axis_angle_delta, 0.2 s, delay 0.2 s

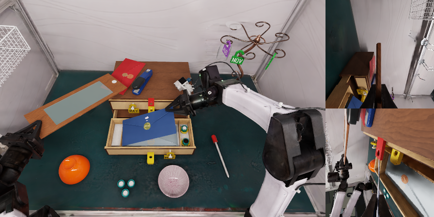R 371 -44 172, -4 90 -43, 16 -41 -90, 3. L 265 364 221, 99 -7 -7, 6 -5 100, 6. Camera -20 -4 688, 61 -3 -79, 0 -100 3

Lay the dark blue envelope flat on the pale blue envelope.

right position: 0.5 0.5 -2.4; rotation: -0.70 -0.65 -0.29 2.5; gripper: 0.0
left position: 0.0 0.0 0.0; gripper: 0.0
